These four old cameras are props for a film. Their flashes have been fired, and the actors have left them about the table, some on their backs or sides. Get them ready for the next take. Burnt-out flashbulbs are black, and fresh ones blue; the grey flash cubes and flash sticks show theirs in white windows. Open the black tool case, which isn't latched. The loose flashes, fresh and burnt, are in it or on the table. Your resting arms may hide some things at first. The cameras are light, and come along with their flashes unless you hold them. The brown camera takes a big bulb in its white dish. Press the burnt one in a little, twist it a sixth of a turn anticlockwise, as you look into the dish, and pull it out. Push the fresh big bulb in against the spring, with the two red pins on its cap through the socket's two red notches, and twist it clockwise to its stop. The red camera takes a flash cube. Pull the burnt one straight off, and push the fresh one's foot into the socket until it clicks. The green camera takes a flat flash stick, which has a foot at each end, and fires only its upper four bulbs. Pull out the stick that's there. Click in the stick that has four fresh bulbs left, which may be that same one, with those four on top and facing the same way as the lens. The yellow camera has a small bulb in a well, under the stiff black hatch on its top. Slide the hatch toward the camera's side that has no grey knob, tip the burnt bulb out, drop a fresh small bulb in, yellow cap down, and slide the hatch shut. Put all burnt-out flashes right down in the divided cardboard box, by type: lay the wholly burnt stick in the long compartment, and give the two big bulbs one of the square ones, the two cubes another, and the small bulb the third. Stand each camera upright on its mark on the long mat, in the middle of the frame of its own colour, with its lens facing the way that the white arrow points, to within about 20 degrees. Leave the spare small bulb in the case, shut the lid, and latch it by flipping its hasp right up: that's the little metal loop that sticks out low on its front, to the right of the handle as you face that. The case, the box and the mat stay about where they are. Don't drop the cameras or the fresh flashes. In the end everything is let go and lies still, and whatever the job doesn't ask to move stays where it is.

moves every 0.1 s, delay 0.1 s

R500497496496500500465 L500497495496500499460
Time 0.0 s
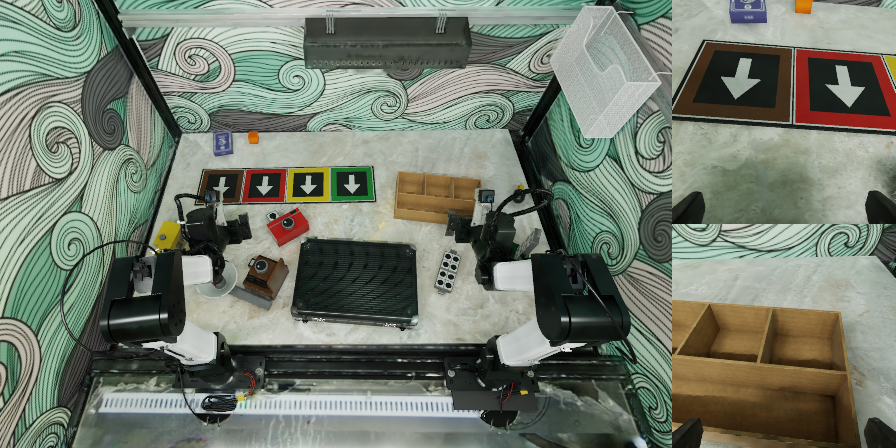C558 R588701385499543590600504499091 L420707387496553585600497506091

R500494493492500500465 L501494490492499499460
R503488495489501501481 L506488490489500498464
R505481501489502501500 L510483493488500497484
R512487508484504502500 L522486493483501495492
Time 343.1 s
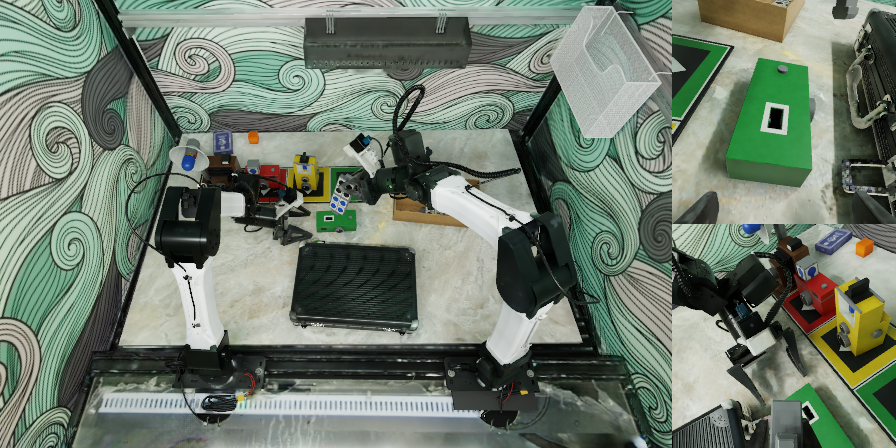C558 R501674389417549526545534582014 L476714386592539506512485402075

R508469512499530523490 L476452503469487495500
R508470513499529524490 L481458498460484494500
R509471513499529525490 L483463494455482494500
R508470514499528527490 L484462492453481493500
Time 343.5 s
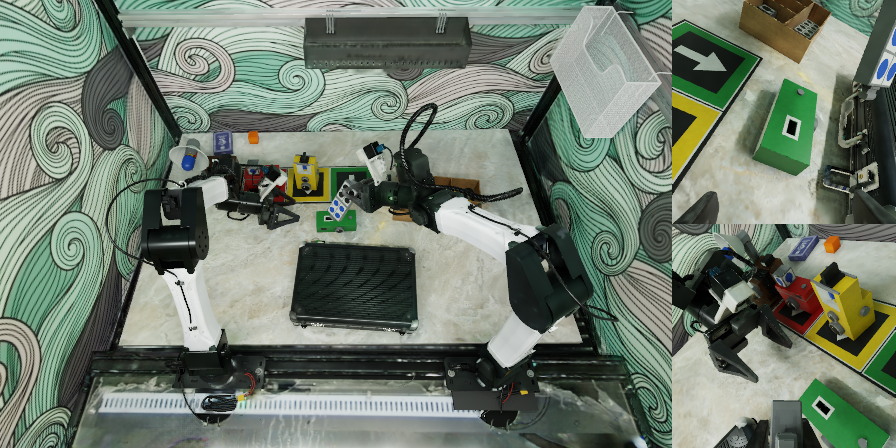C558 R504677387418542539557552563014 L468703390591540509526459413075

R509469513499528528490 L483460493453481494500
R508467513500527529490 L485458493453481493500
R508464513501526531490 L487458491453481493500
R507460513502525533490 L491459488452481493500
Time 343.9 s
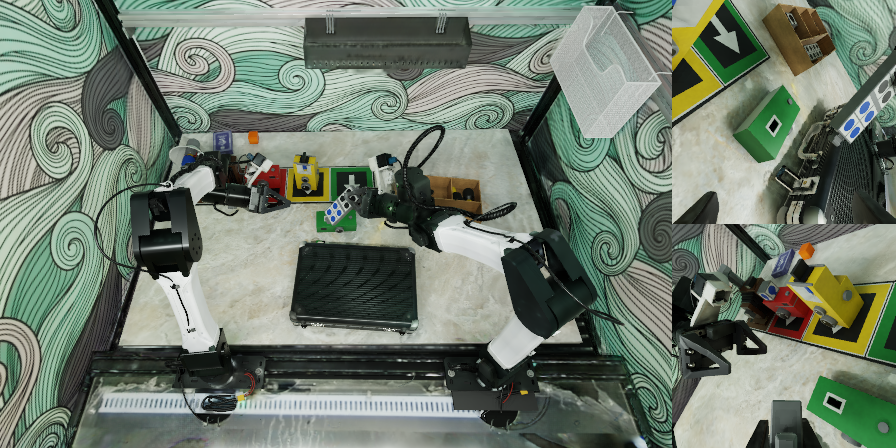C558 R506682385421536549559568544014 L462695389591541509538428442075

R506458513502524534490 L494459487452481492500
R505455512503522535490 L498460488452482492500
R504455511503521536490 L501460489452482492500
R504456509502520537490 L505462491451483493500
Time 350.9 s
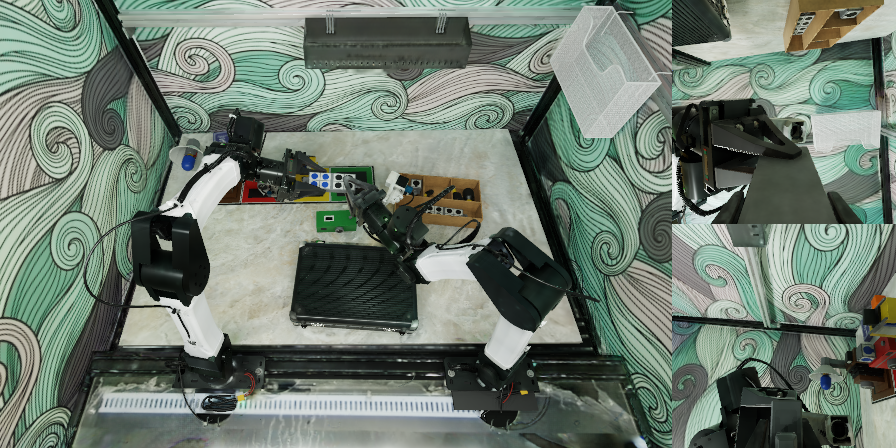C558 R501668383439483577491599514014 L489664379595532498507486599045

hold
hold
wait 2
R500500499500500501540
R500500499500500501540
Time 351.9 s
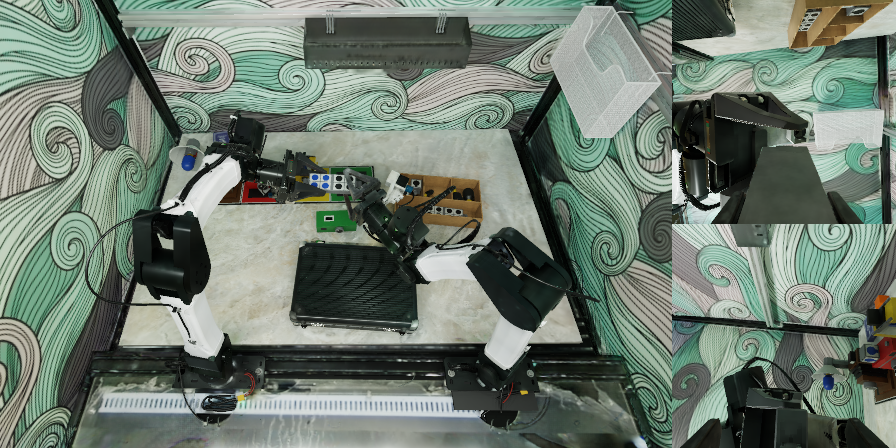C558 R501667383439482577490598515072 L489664378595530496508489599045

R500504500 L500500502
R500504500 L499500502
R500504500 L499500502
R500504500 L499500502
R501504500
R502504498
R503504497
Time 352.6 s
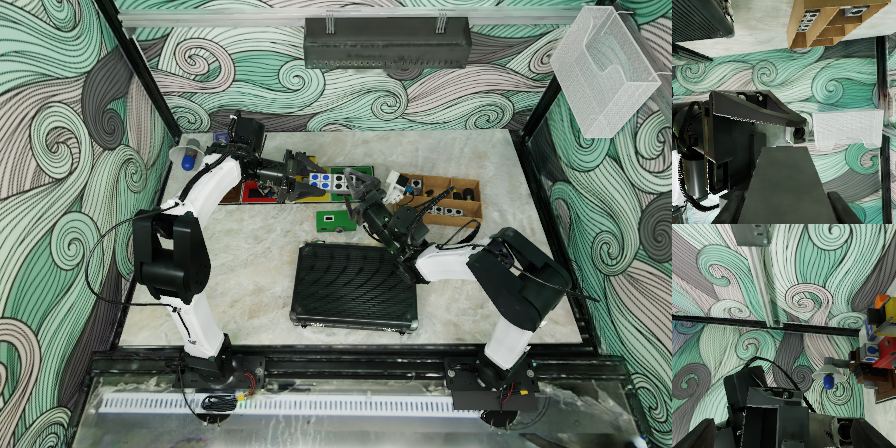C558 R501667383439482577490598515075 L489665378595531497507488599045

R504502494500501500500
R506499492
R509500489
R511500486501500500500
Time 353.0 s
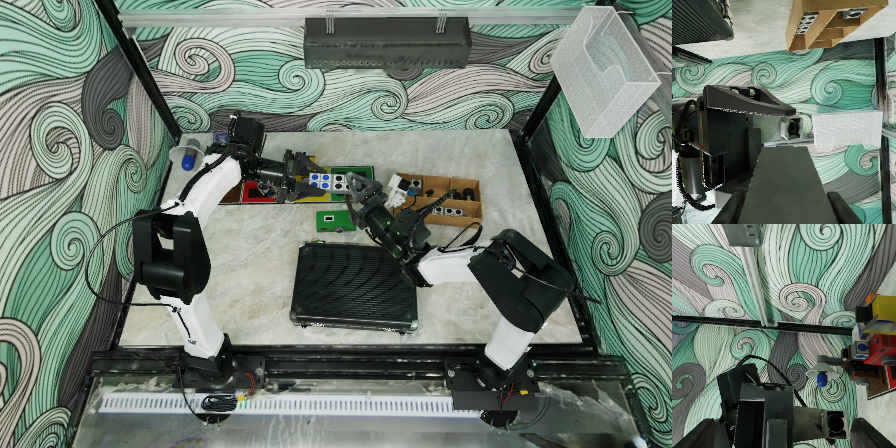C558 R503670381438484577492599513075 L489665378595531497507488599045

R513505485500500497500
R515511485498500493500
R524511493498502486500
R532513501498504480500
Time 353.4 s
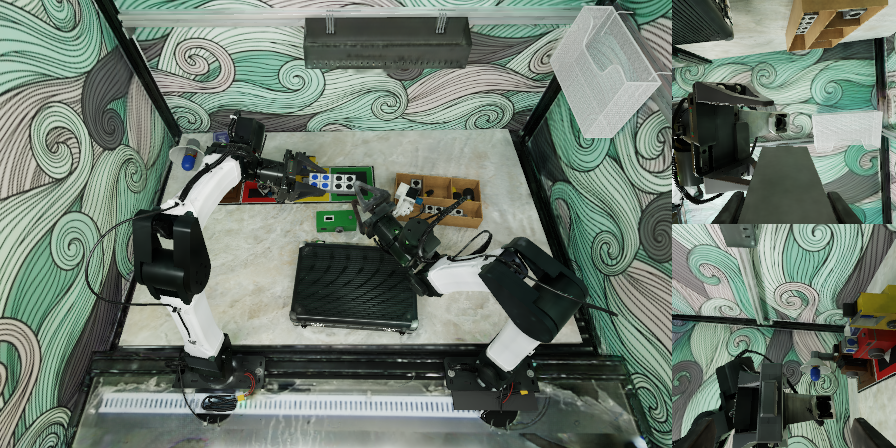C558 R508672376438488577495599512075 L489665378595531497507488599045

R544510510499506474500
R551511513498507470500
R551514509497505467500
R548518505495502465500
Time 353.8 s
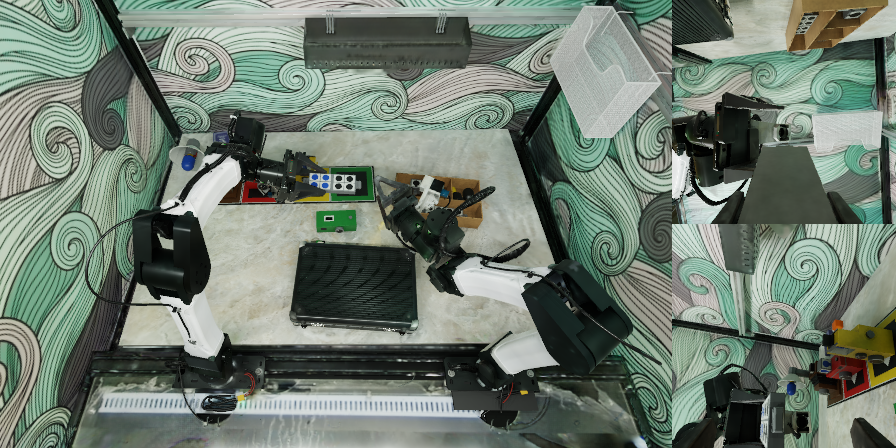C558 R523668379443497582515598513075 L489665378595531497507488599045

R540521501495497464500 L499502497499500502490
R534519500495494463500 L498506493497500504490
R522511502497488463500 L493510488499502510490
R514504503498483463500 L489512484501504515490
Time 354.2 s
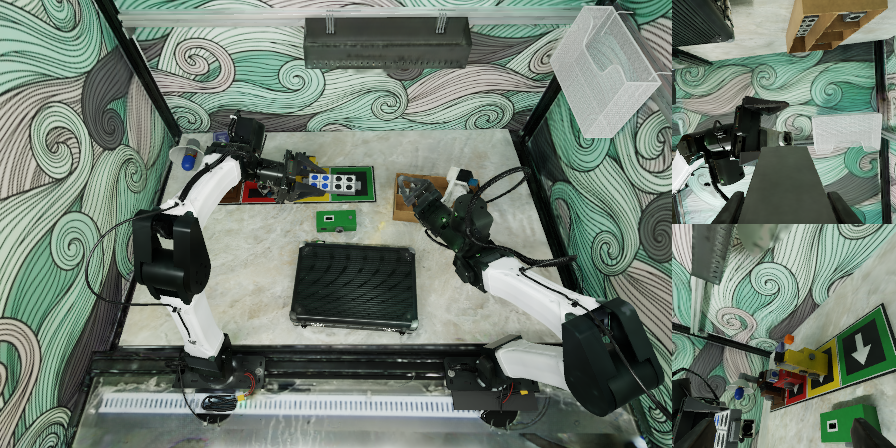C558 R540670380447517583545589511075 L489666378594533497507488599045

R501503507499476464500 L486512483507509522490
R492505510500471465500 L484516482512514528490
R483516513499466468500 L486523486516520532490
R479525514497463470500 L489533488517525535490
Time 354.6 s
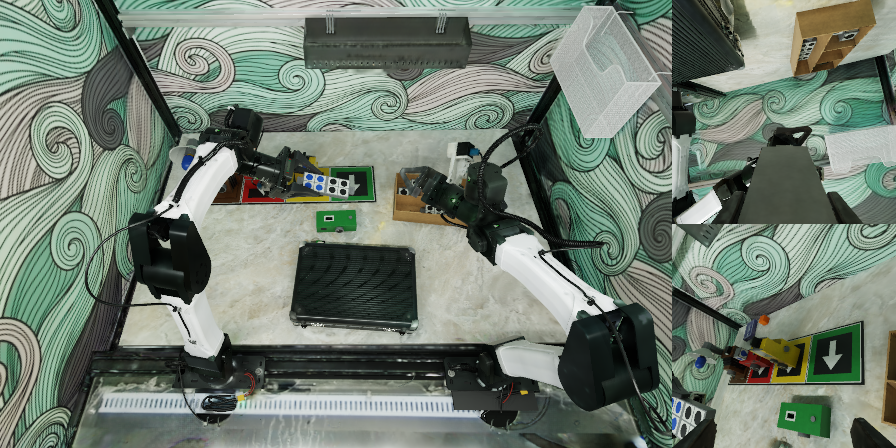C558 R542664385440533573567570524075 L485664377586551497517476596045

R480530512497461473500 L493540494518528537490
R481530511498459476500 L494542498519530538490
R488532506500459480500 L496539502520530538490
R494533502500459483500 L496536505521531538490
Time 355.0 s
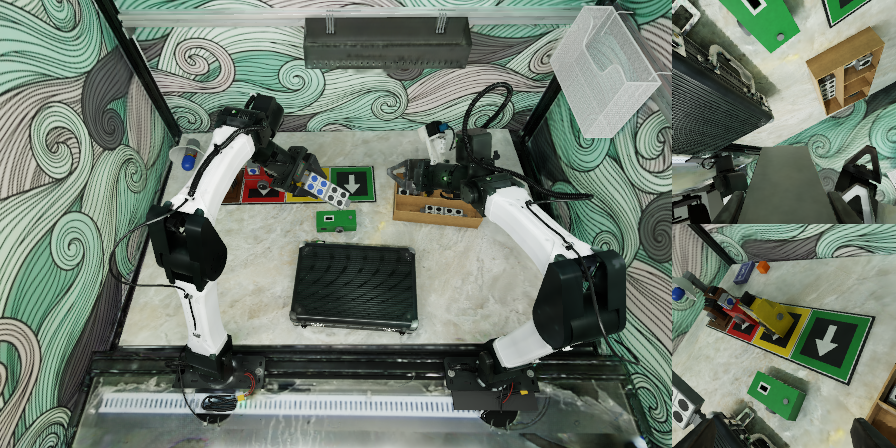C558 R536669395429551549570552549075 L486669378565576495549464579045

R500534496502460486500 L495532507522531538490
R504532492505461489500 L495530510523531538490
R502534487509462490500 L493528514524530538490
R500534485512462491500 L493526519525530538490
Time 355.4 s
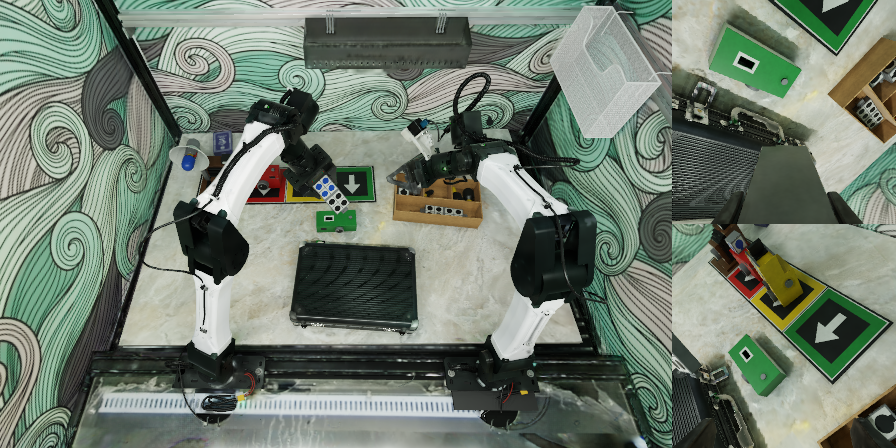C558 R536677399424560525555538574075 L489674382537593503580466550045

R491539484515462491500 L494526520524530536490
R485542484516462491500 L495526521524529534490
R478545483516464492500 L496527519519523528490
R472544482515466493500 L495530516515518523490
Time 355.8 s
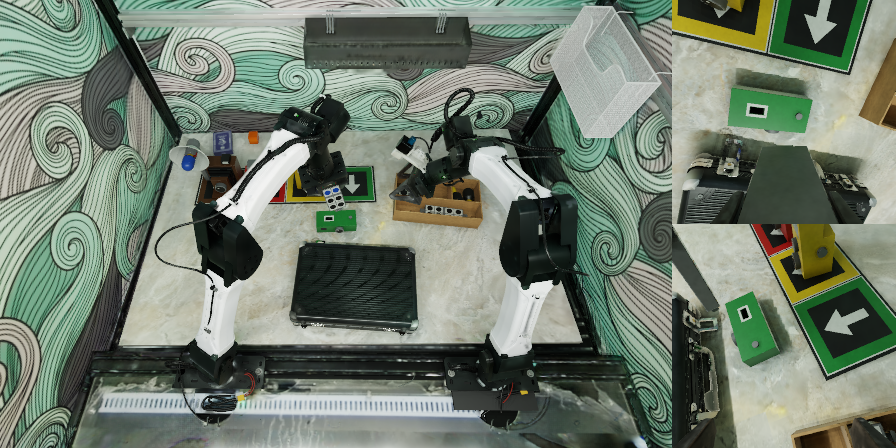C558 R533687398425566510530520593075 L490678386513597519597484517045

R473539482511471494500 L492528510509511517490
R478536484508477495500 L489527505505507512490
R488526490504485496500 L490515503504503508490
R495518494501492497500 L493505503504502505490
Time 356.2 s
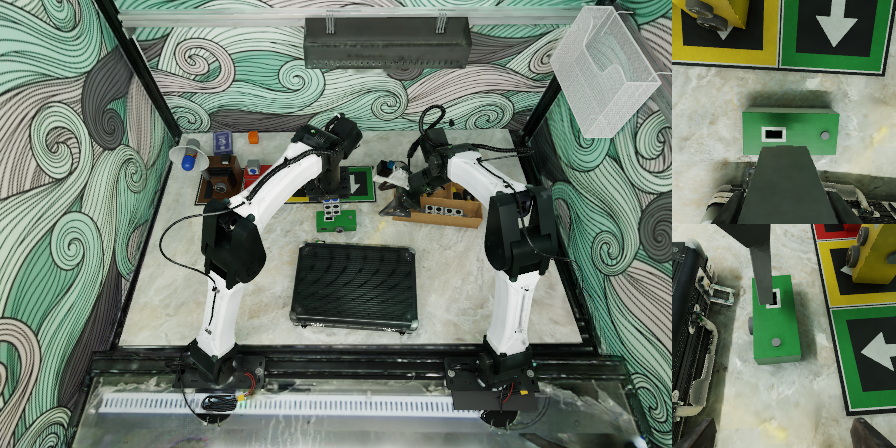C558 R524696393428569498503505600075 L489688387501597523600498504045

R499513496498496498500 L495496504505501503490
R500511497497498498500 L494495503504501503490
R500511496496498498500 L494497501503501504490
R500511496496499498500 L493498501502501504490
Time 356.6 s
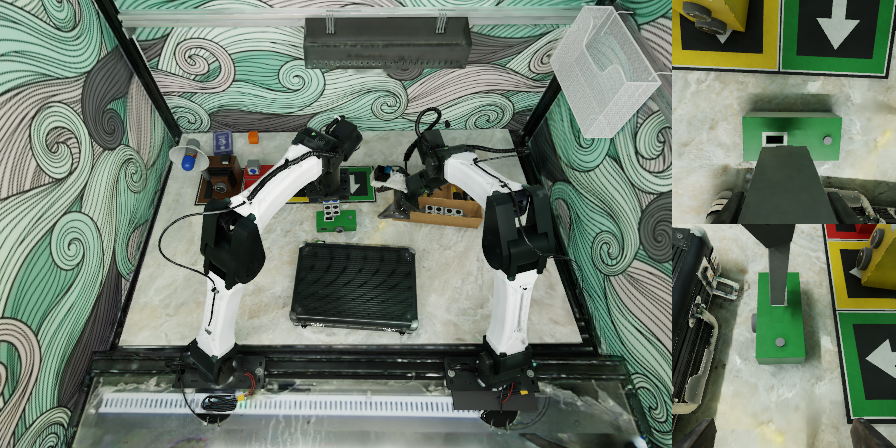C558 R523697393428570498498502600075 L489689388501597525600498503045

R500510497496499499500 L494499500502501504490
R500506497496499499500 L496500499
R499502497 L498500499
R499499498
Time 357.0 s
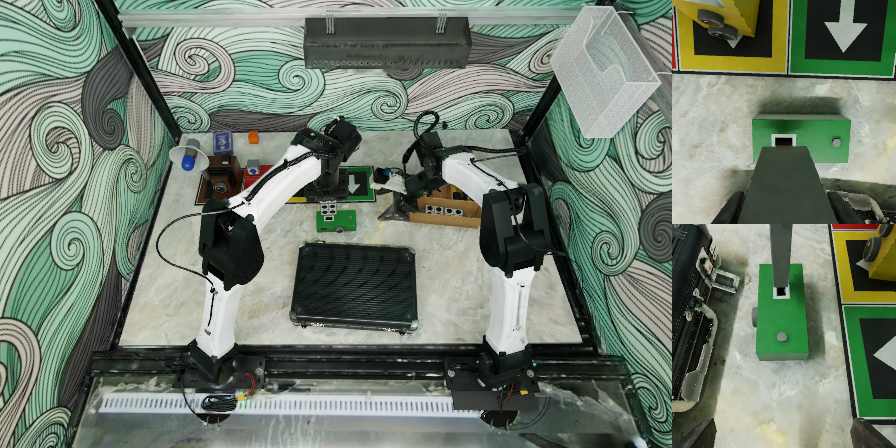C558 R523700393429571495498504600075 L488688388498596526600501503045

R499499497
hold
hold
hold
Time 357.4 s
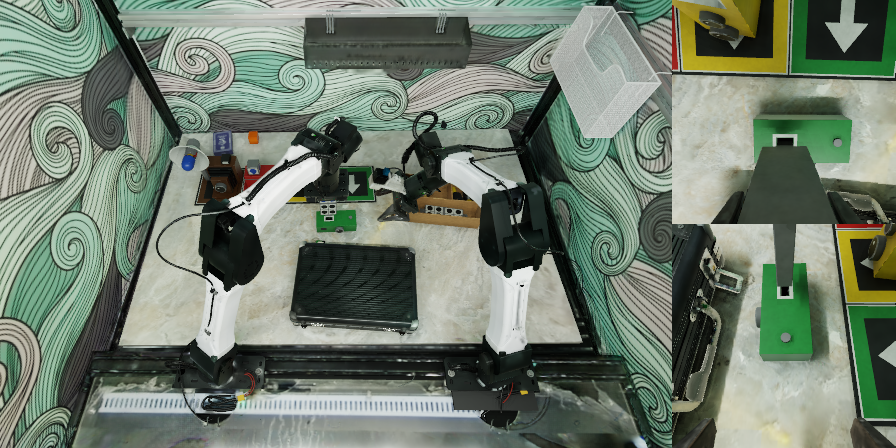C558 R523700392430571494497506600075 L488688388497596527600502502045

hold
L501507500
L501513500501499500490
L500512500
L501506501
L502499503
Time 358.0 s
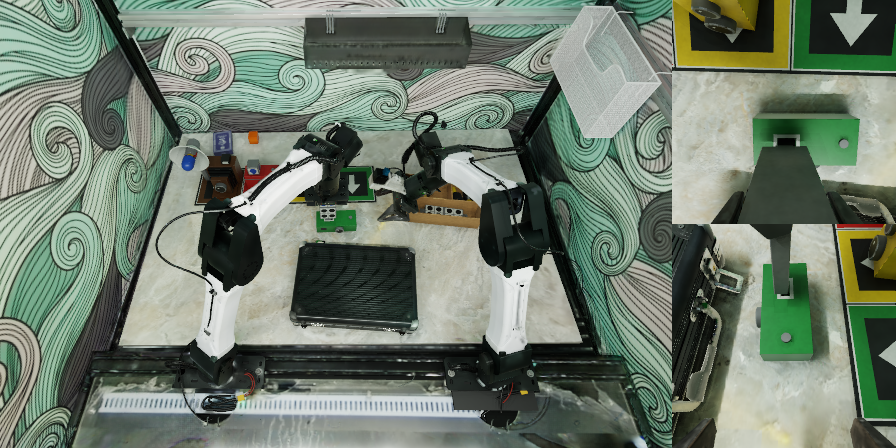C558 R523700392430571494497506600075 L487691387497597526600503502045

L501498503
L500499502
hold
hold
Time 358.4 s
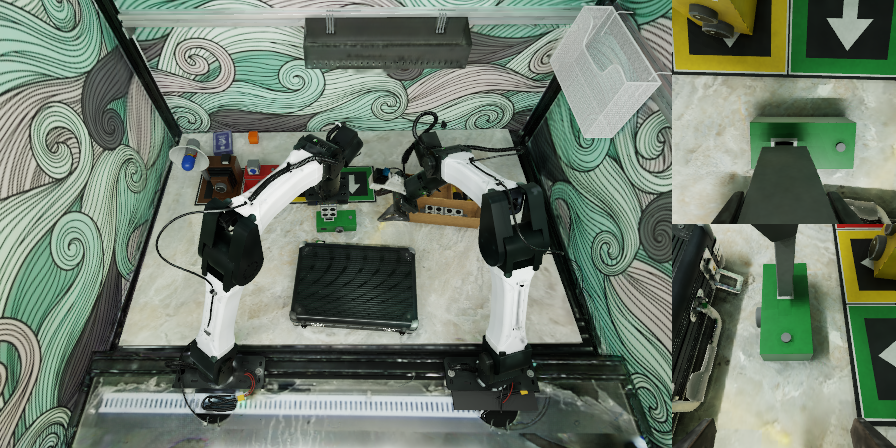C558 R523700392430571494497506600075 L488691388497596527600502502045

hold
hold
L499500500
L499502501500499499490
L499504501
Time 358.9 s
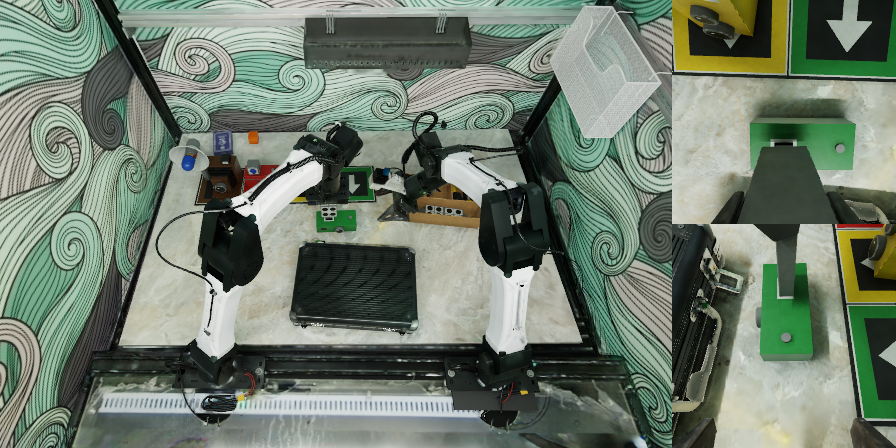C558 R523700392430571494497506600075 L488691388497596528600502503045

L499506500
L500508500
L500507500
L500505501
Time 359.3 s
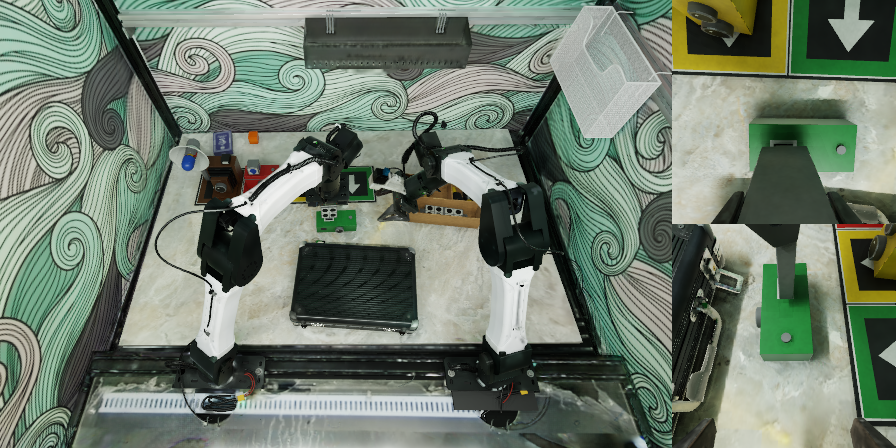C558 R523700392430571494497506600075 L488692388497596528600502503045

L500503501
L500502501
L500502501
L500502501
L500502501
L501502500
L501502500
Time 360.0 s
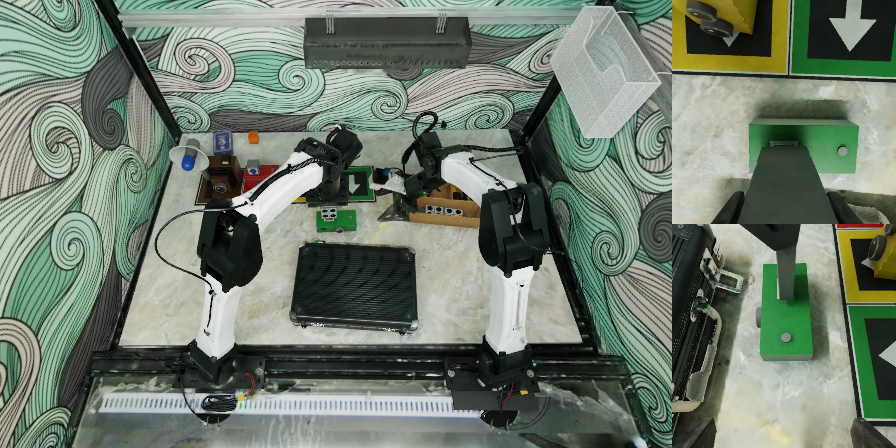C558 R523700392430571494497506600075 L488693388497596528600502503045

L501502500
L501502500
L502502500
L502502500
L501502500
L501502500
L501502500
L501502500
L501502500
L501502499
L500502499
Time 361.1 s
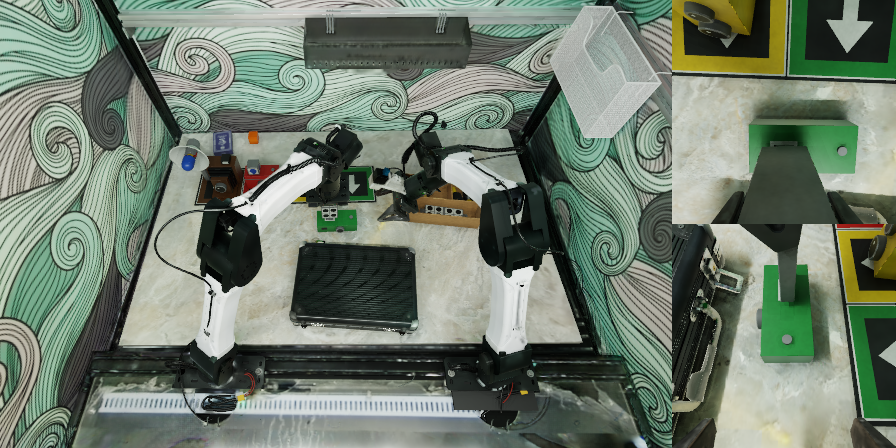C558 R523700392430571494497506600075 L488693388498596528600501503045

L500502499
L500502499
L500502499
L499502499
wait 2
L500504500
L500506500500500500490
L498513495497500501490
L496520490493500503490
L493525485490500505490
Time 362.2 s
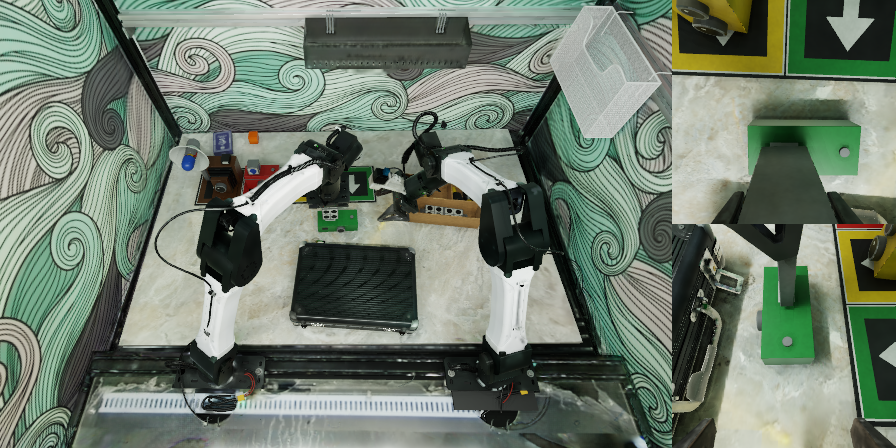C558 R523700392430571494497506600075 L489695388499596528600501503045

L491529481487500506490
L490528482488500506490
L491528483489500506490
L491527483489500506490
L491528483488500506490
L493518489493500504490
L496508495497500502490
L498502499499499501490
L499496502501499500490
L499494502
L499491501
L499490501
L499488501
L499488501
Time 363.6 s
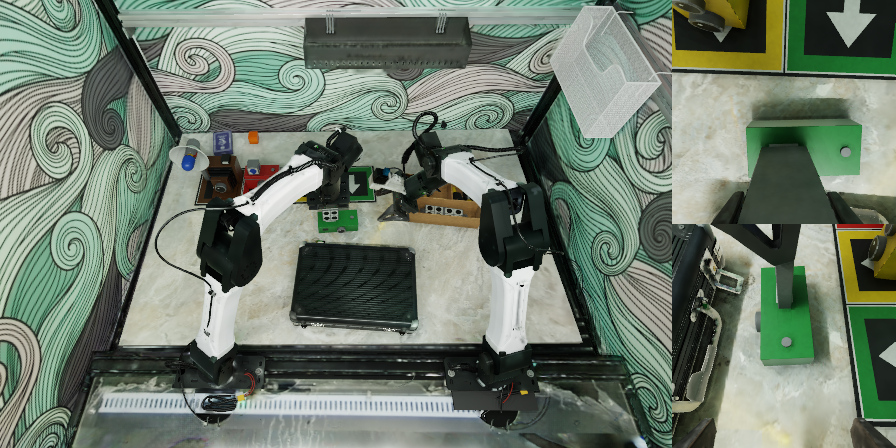C558 R523700392430571494497506600075 L489695387499596527600500503045

L499489502
L498491502
L498491503
L499491503
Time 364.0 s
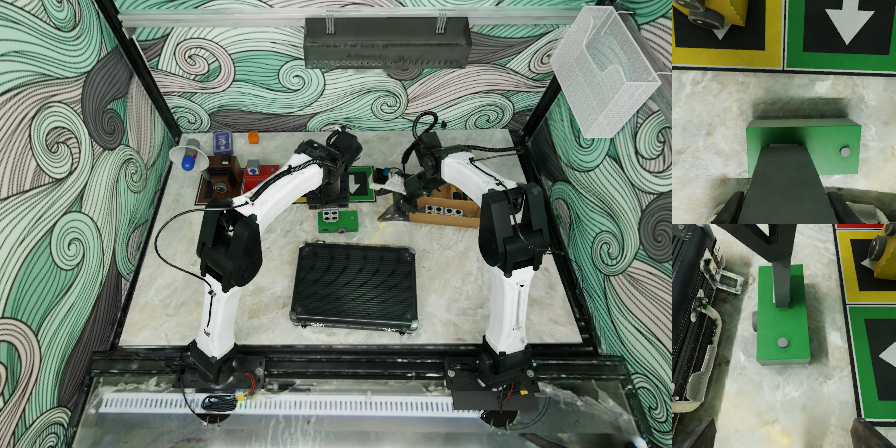C558 R523700392430571494497506600075 L489695387499596526600500503045

L499491504
L499492504
L498496503
L497499501
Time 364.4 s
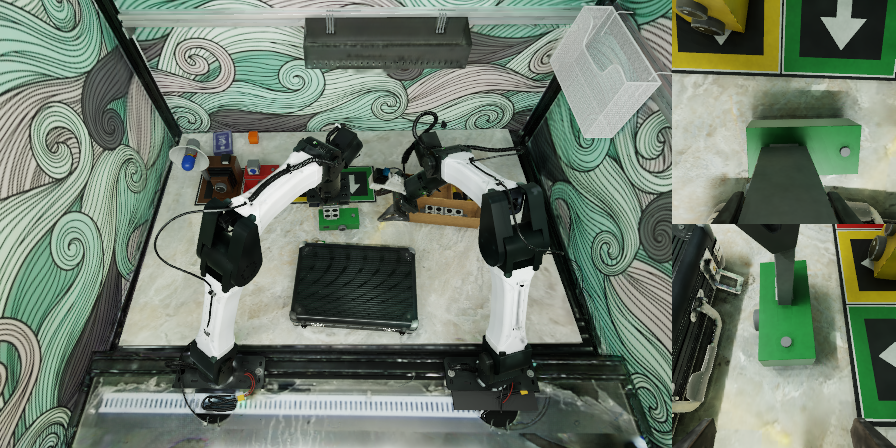C558 R523700392430571494497506600075 L489692388500596527600499503045

L497501500
L498500501
L498500501
hold
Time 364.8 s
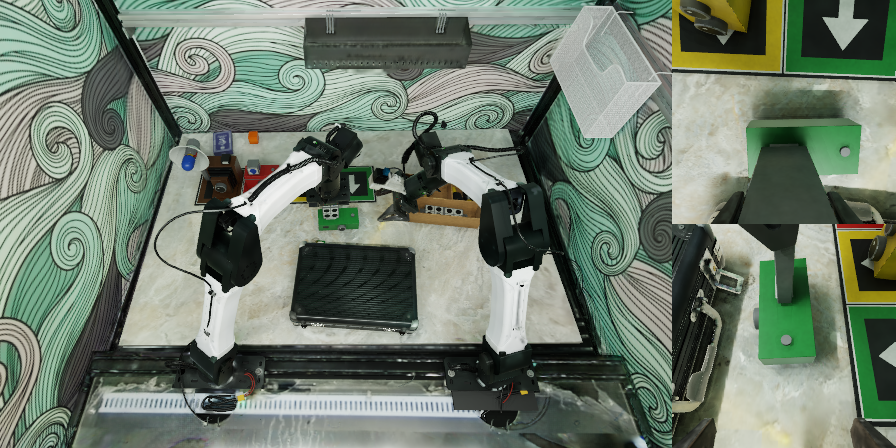C558 R523700392430571494497506600075 L489692388499596527600500503045

hold
hold
hold
hold
L500506501501500500519
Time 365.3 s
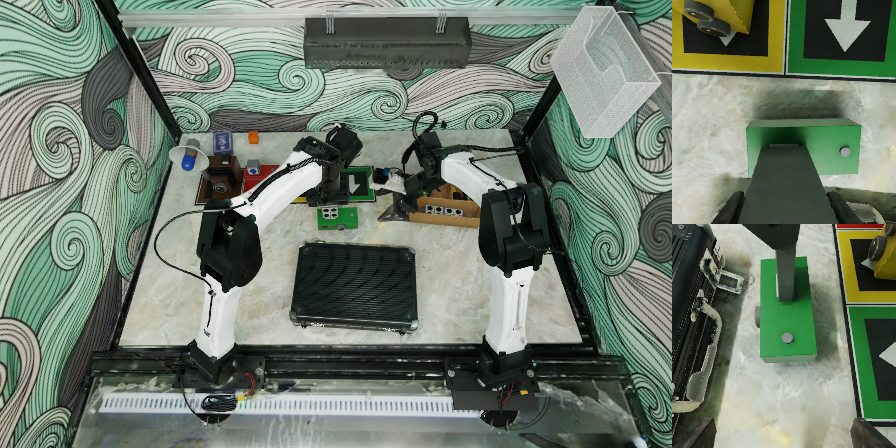C558 R523700392430571494497506600075 L489692388499596528600500504045

L500512500500500500519
L500512500500500500515
L499509498
L499506498
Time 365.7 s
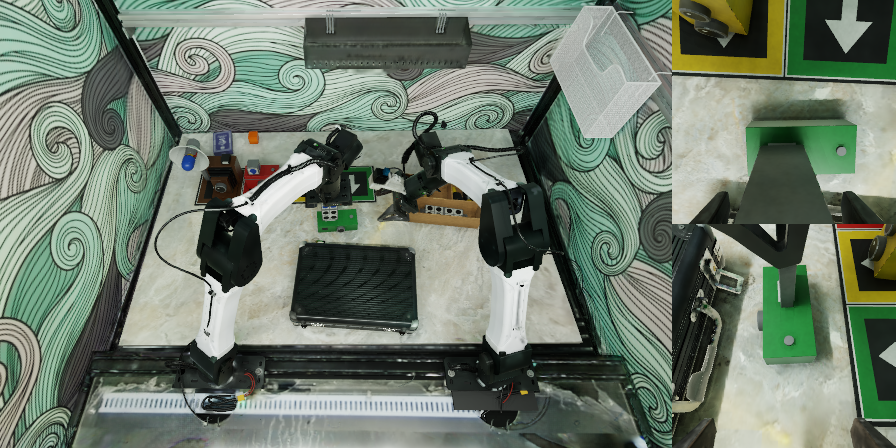C558 R523700392430571494497506600075 L489694388499596529600500504063

L498505497499500501500
L497503494
L496501493497500502500
L496495490497501502500
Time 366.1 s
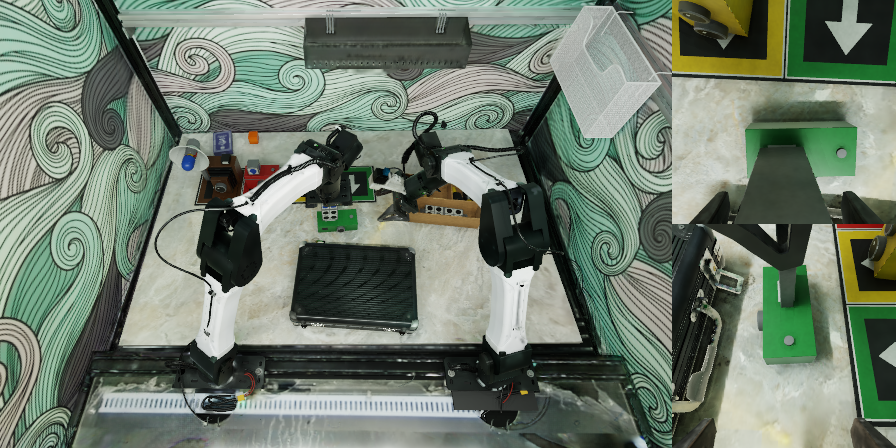C558 R523700392430571494497506600075 L489694388499596529600500504063

L496489488497501502500
L495480484496501502500
L494470481495501503500
R500499503502501500500 L494455483497503500500
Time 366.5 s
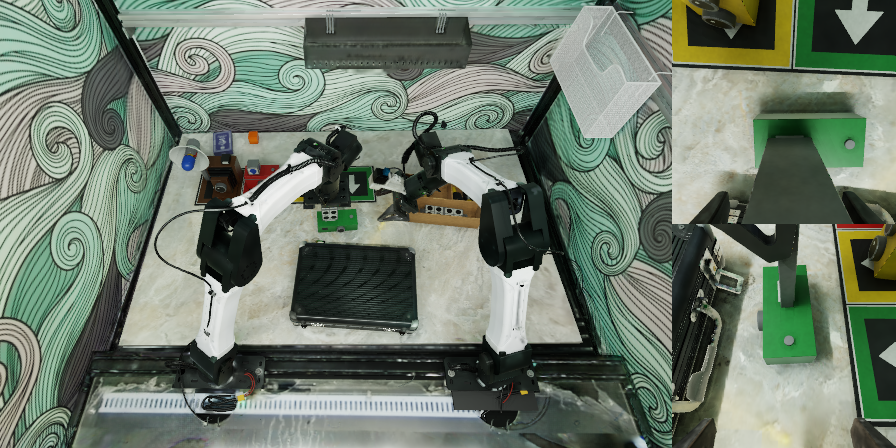C558 R523700392430571494497506600075 L487693386496597526600503504063

R499499505503501501500 L495446485498505498500
R492506507503501501500 L484453481495508497500
R485512508 L473462476492511497500
R476523504501500500500 L456485471486511498500
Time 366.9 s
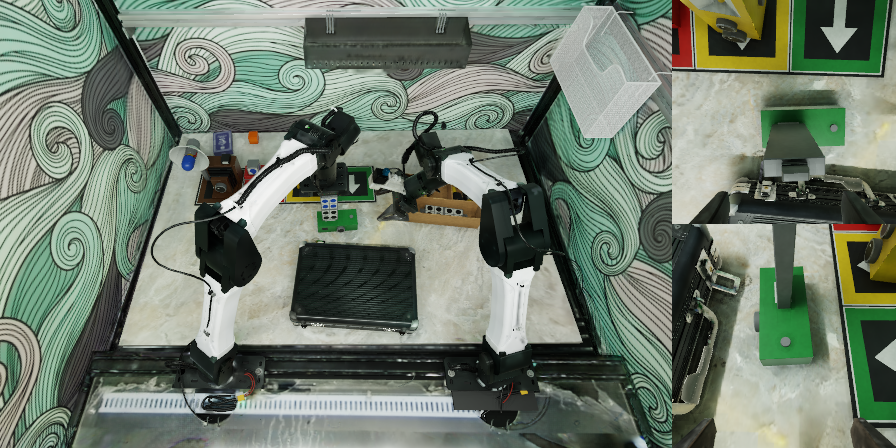C558 R522700393429570495497504600075 L487680386499596528600501502063

R471533501498499499500 L445501470483510499500
R475538501497499498500 L443520472481509500500
R480541504496500498500 L447530475481509500500
R487537505496502497500 L460530478484509499500
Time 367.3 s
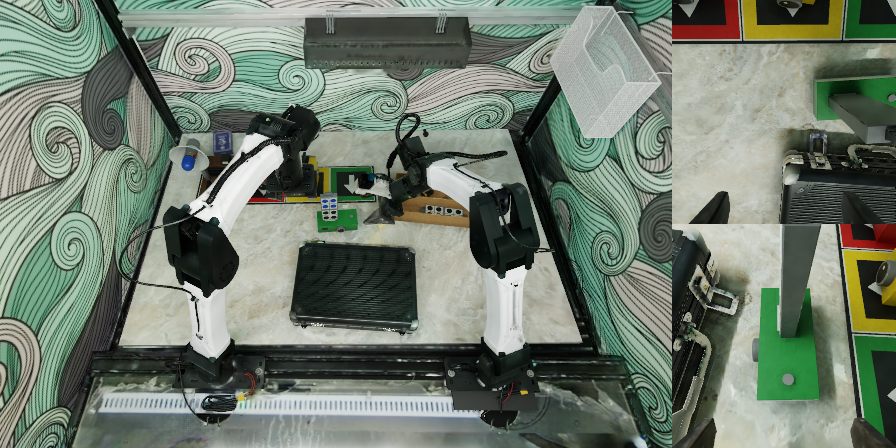C558 R512703392428569494494502600075 L466680380498599512600502499063

R489532505497502497500 L469526480487508498500
R491529504498502497500 L487511486493507497500
R492530503498502497500 L498500491498506496500
R494530502497502496500 L505494494500505495500
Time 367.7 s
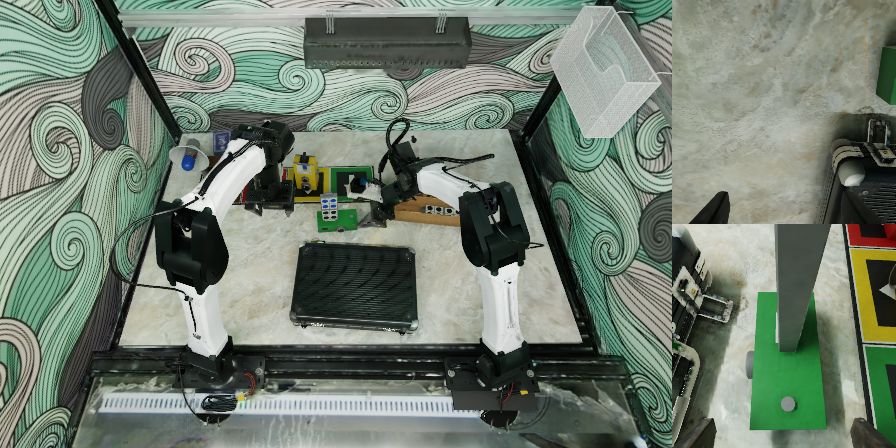C558 R508707392427569494493502600075 L454690377495600499600505495063

R497530502497502496500 L505494493500504496500
R498529501497502496500 L505495492499503496500
R499528501497502496500 L505495492499503496500
R501526501497502496500 L504496493499502497500
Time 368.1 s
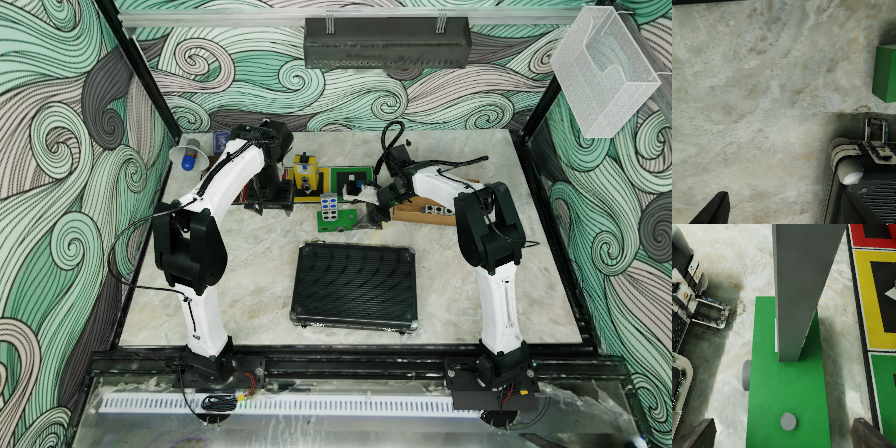C558 R506709392427568494493502600075 L455689377497600500600503493063

R502525501496502496500 L503497495
R503525501496502495500 L502500497
R503524501496502495500 L500501497
R503524501497502495500 L499501498
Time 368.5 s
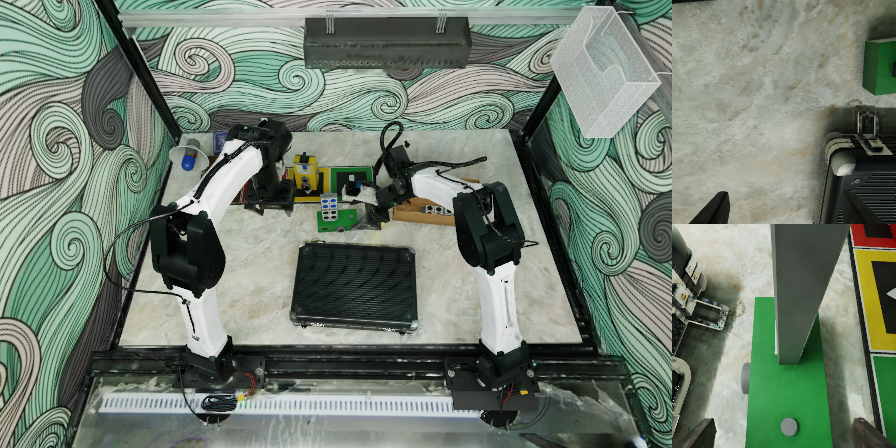C558 R505711392427568494494503600075 L456688376499600500600501492063

R503519502498501496500 L499501498
R502510502
R500502502
R500498503
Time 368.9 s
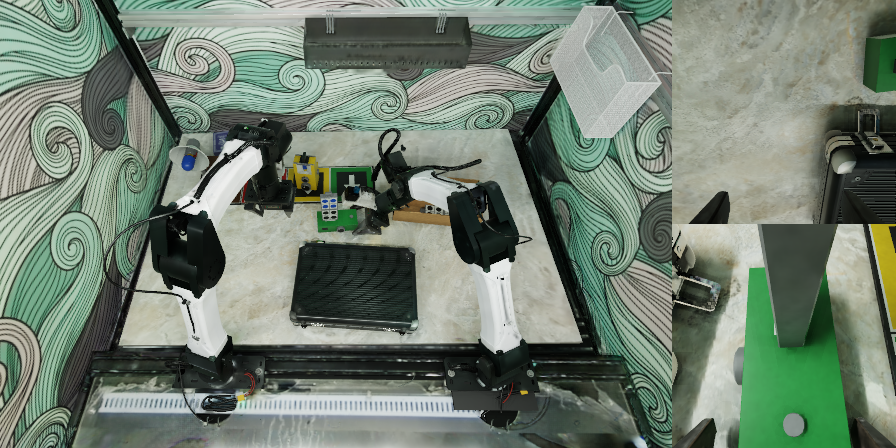C558 R506717392430571492495506600075 L456688375499600499600501492063

R499497502
R499497502
R499497502
R499497502
R499498501
hold
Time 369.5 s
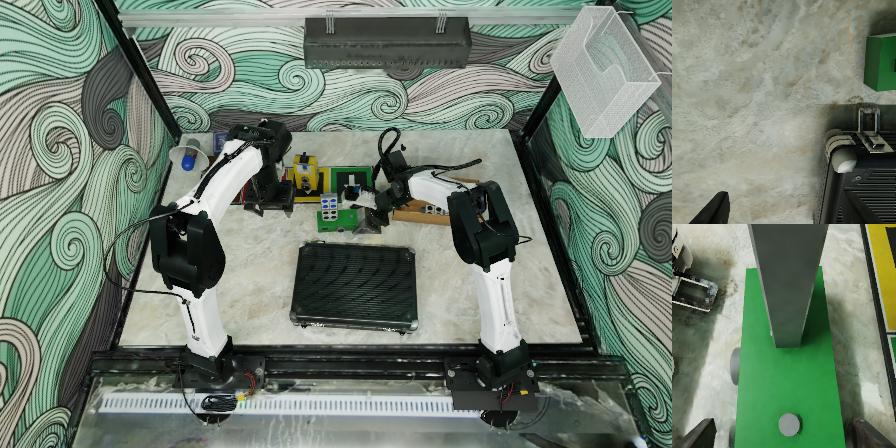C558 R506716392430571493495505600075 L456688375499600499600501492063

hold
hold
R500499500500500501461 L500501501500500500483
R500499500500500501461 L500501501500500500483
R500499500500500500479 L500501501500500500491
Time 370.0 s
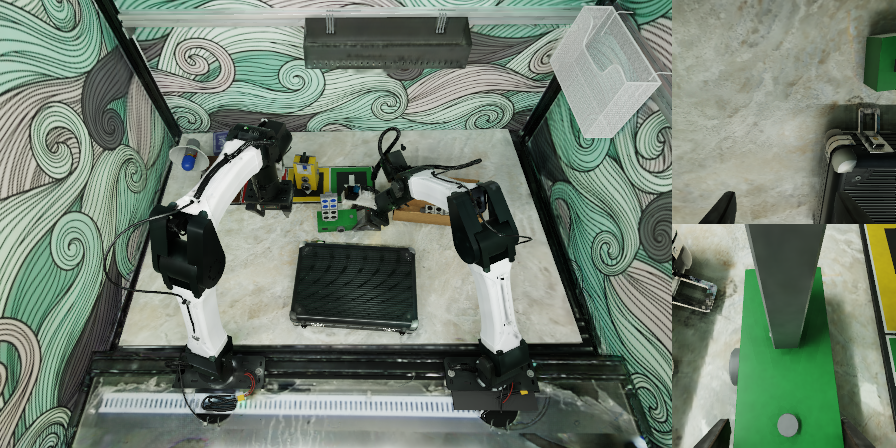C558 R506716392430571493495505600055 L456688375499600499600501492051

R500499499500500500485
R500499499500500500485
R500500499499500500485
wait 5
R501500498
R501497498
R501495497
R501490497498500500490
R501485497
R501478499
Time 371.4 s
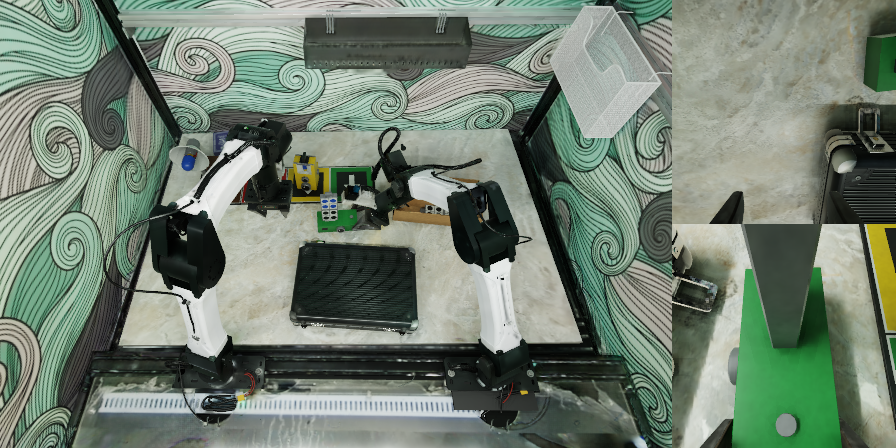C558 R506716392430571492495506600053 L456688375499600499600501492046

R501471502
R504469509502502501490
R507469514502503501490
R513471525503505501490
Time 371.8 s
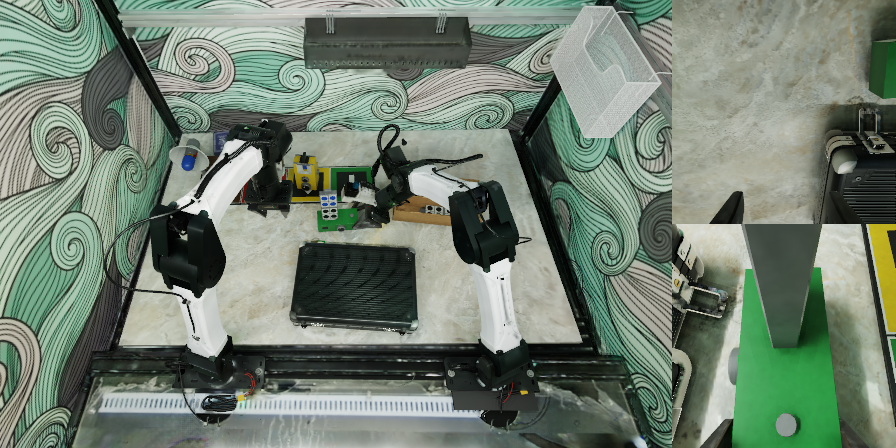C558 R507713392432572489495510599053 L456688375499600499600501492046

R520472536503507502490
R525478547503510502490 L500499497499500500500
R526489549501512501490 L500499495498499500500
R521501546498512500490 L509503494494499500500
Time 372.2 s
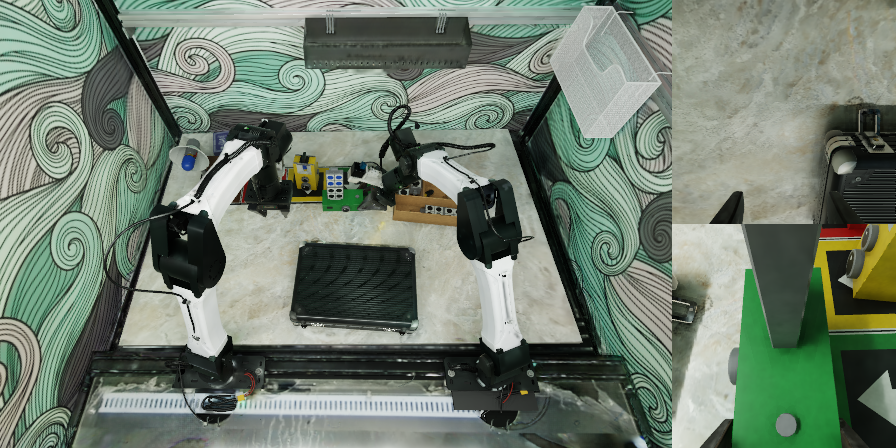C558 R512704404430571498502505600053 L456688375499600499600501492046

R516505544497512499490 L517508492489499501500
R510507541498511500490 L531515494485499501500
R508507538499509500490 L539520493483499501500
R507506531500507501490 L545525498484499500500
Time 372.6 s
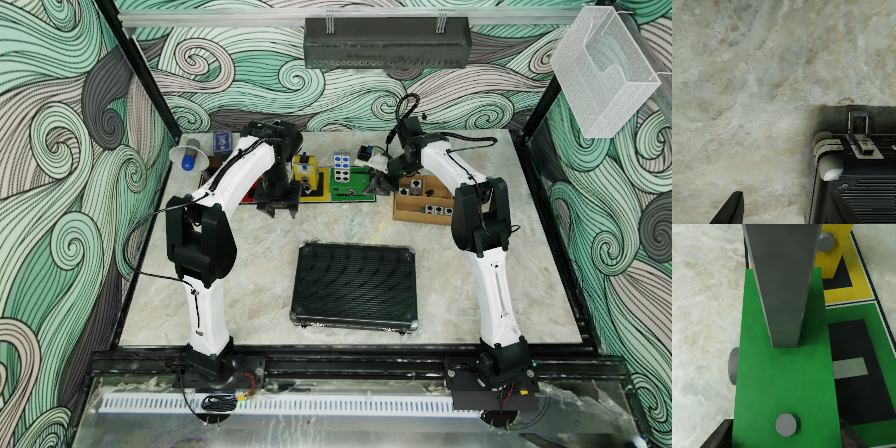C558 R516707417431572505513506599053 L462692376498600491600501491046

R505505527501505501490 L546529502487498500500
R505501516501503501490 L539529499490498500500
R504497510 L531528494492498501500
R505495506 L521522488493498502500
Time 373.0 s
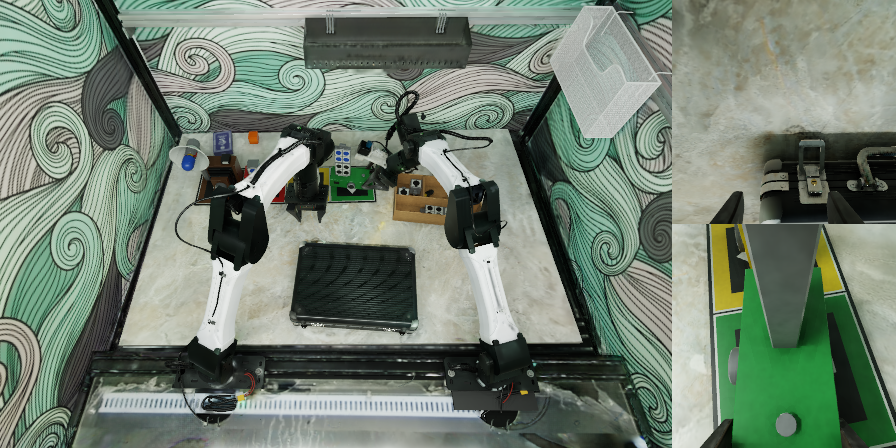C558 R517711424431572507517507598053 L477704379498598480599500489046

R504493506 L517519490495498502500
R504493507 L511511493497498501500
R504493507502502501490 L506505496
R504493507 L502501497
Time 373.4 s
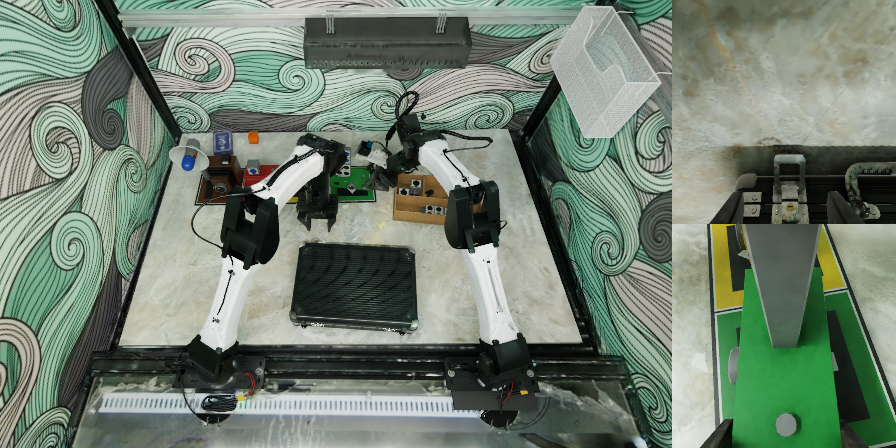C558 R517711424431572507517507598053 L482710376497597476599501490046

R502495506 L501500497
R501496504 L500499497
R499499501 L500499496
L500499496
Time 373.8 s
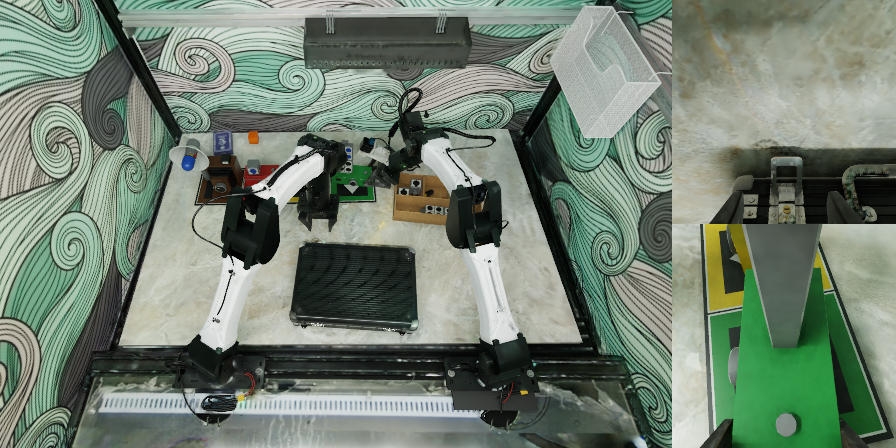C558 R518709425431572509518506598053 L482710377497597476600500490046

L500499496
L499499497
L499500497
L499500497
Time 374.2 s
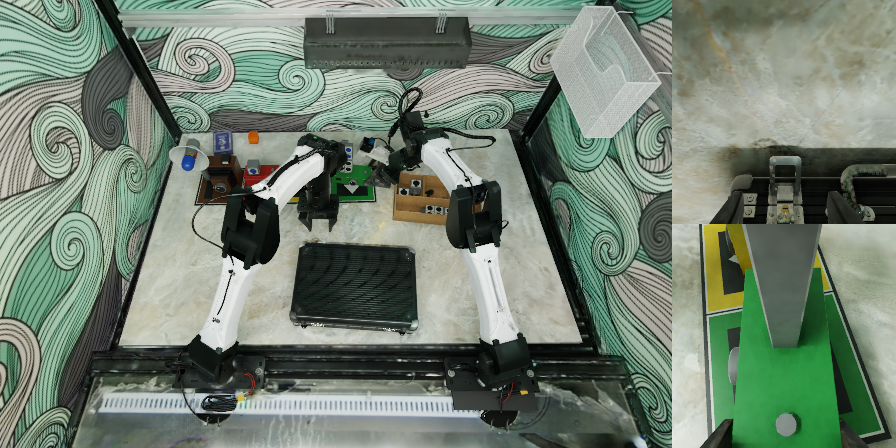C558 R518709426431571509519506598053 L482710376498597476600500491046

R499501499 L499500498
R499501498
R499501498
R500501498
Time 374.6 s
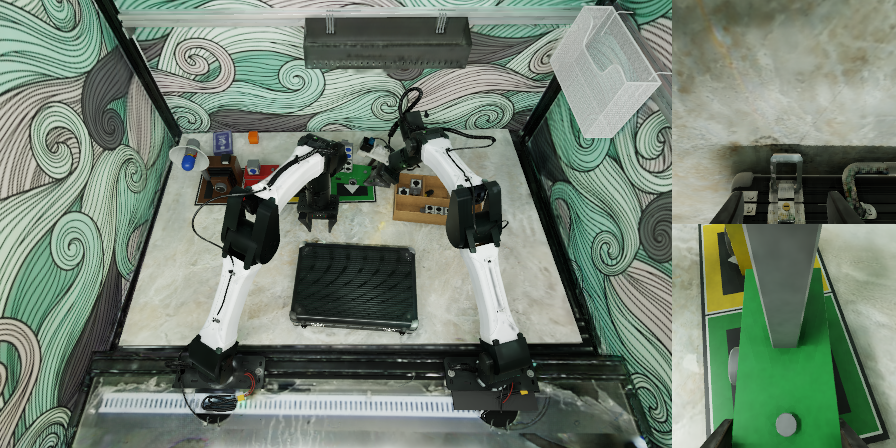C558 R518709426431571509519505598053 L482710376497597475600501491046

hold
hold
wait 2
R499504502501499501490 L502506501502501499493
R498510503 L504511503503501499493
